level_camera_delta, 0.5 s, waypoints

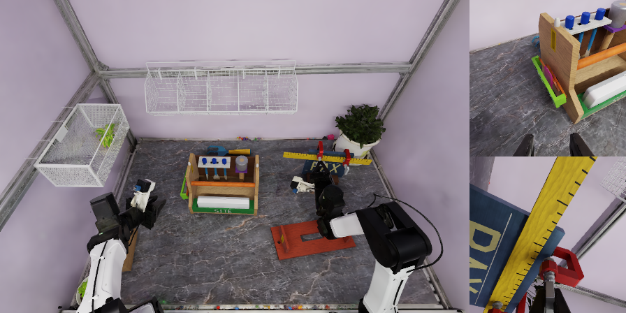R 310 715 543, 14 -6 99, -48 -88 1, 5. L -266 705 393, 42 47 78, 88 0 -48, 29. Camera 872, -1 77 64, 100 2 0

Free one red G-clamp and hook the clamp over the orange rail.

R499474498509500503495 L500500500
